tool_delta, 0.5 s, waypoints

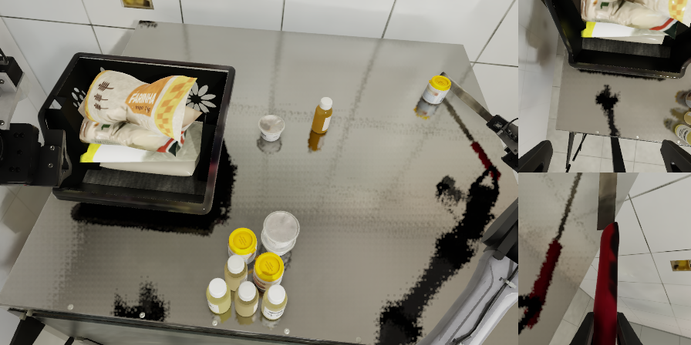R 666 641 569, 33 52 79, 51 -80 31, 19. L -285 394 280, -2 90 44, 100 1 2, 92. Camera 702, 4 81 58, 100 -5 0

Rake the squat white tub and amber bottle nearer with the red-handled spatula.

R499498499501501498481 L500500500
